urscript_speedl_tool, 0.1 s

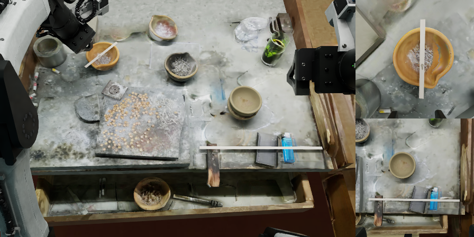R 262 390 286, -3 87 48, 100 0 5, 94. L -208 576 505, 12 93 34, 76 13 -63, 34. Camera 703, 5 89 45, 100 -6 0

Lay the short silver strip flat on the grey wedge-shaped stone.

speedl(in_tool([0.000, 0.000, 0.000, 0.00, 0.00, 0.00]), a=5) # right
rq_move(0) # right
speedl(in_tool([0.021, 0.017, 0.123, -0.02, -0.01, 0.02]), a=5) # left
rq_move(166) # left
